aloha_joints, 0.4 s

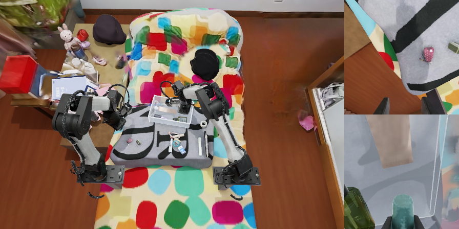R joints 30 149 100 -36 5 -47, 413 -86 41, 11 -3 -99, 97 -23 11, 21. L joints -8 104 46 -33 0 28, 259 277 134, -1 1 -100, -57 -82 0, 34. Camera -188 -24 1132, 47 1 -88, 1 -100 -1
[-0.131, 1.808, 0.799, -0.571, -0.005, 0.481, 0.36, 0.529, 2.606, 1.737, -0.621, 0.087, -0.812, 0.23]

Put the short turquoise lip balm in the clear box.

[-0.131, 1.808, 0.799, -0.570, -0.005, 0.481, 0.34, 0.535, 2.667, 1.757, -0.537, 0.104, -0.869, 0.00]
